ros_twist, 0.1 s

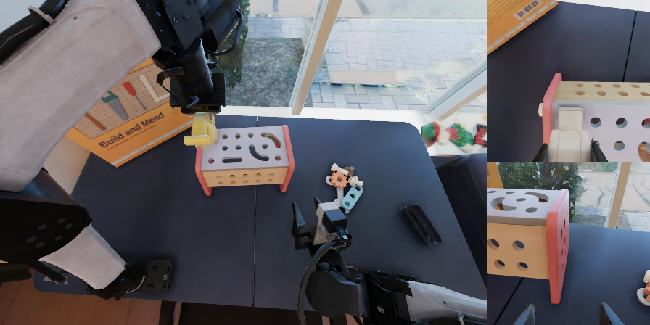R 178 -120 118, 96 19 -20, 20 -98 0, 49. L 355 126 239, 27 5 -96, 10 -99 -3, 30. Camera 72 17 559, 44 4 -90, 5 -100 -2

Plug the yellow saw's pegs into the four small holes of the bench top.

right_twist: {linear: {x: 0.000, y: 0.000, z: 0.000}, angular: {x: 0.00, y: 0.00, z: 0.00}}
right_gripper: {position: 0.050}
left_twist: {linear: {x: -0.012, y: -0.003, z: 0.020}, angular: {x: -0.04, y: 0.00, z: -0.04}}
left_gripper: {position: 0.000}
